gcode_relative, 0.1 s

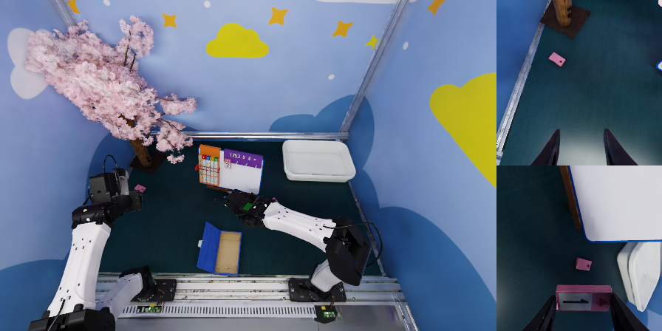R 278 -86 142, 65 -11 -75, 65 -42 63, 50. L 264 362 211, 64 13 -75, 19 -98 0, 42. Camera -135 -51 894, 63 -1 -78, 0 -100 1

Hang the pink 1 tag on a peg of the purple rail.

T1 G91 G1 X18.0 Y8.9 Z9.8 A-3.4 B-4.1 C1.1 S9.4
T2 G91 G1 X0.0 Y0.0 Z0.0 A0.0 B0.0 C0.0 S42.7
